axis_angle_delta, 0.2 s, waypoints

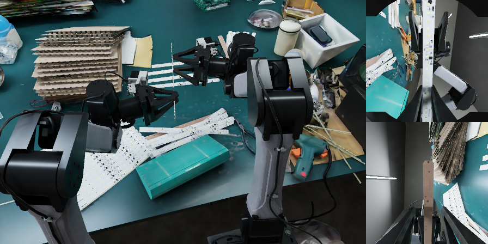R 470 -112 187, 39 92 0, 3 -1 -100, 50. L 353 -73 182, 11 -99 -1, -3 -1 100, 17. Camera -108 7 717, 57 -13 -81, -23 -97 -1

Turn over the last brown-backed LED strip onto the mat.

right position: -0.9 -2.2 0.0; rotation: 0.26 0.96 -0.10 3.8; gripper: 5.0
left position: 0.6 -0.2 -0.1; rotation: 0.28 -0.96 0.02 3.1; gripper: 1.1
